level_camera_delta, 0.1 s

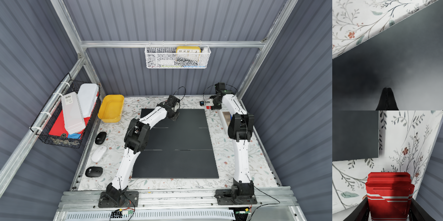R 357 825 718, 0 90 44, -7 -44 89, 51. L 57 835 625, 26 85 45, 87 0 -50, 0. Camera 887, 0 78 63, 100 -1 0

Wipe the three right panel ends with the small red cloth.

R498526499500500498493 L499519500500500500500
